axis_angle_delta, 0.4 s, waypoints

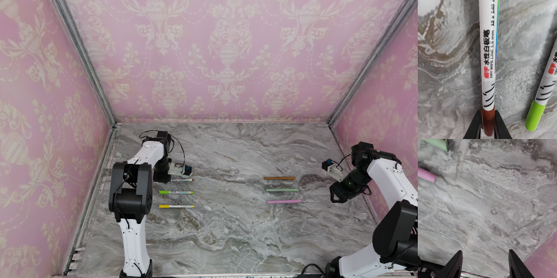R 267 -391 107, 0 0 -100, 43 -90 0, 49. L 393 272 17, 0 1 -100, -100 0 0, 13. Camera -93 111 891, 63 -3 -78, -2 -100 2

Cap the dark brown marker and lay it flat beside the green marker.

right position: 0.0 0.0 0.1; rotation: -0.07 -0.02 1.00 0.6; gripper: 5.0
left position: -0.1 0.0 -0.7; rotation: -0.40 -0.86 -0.31 0.9; gripper: 2.9
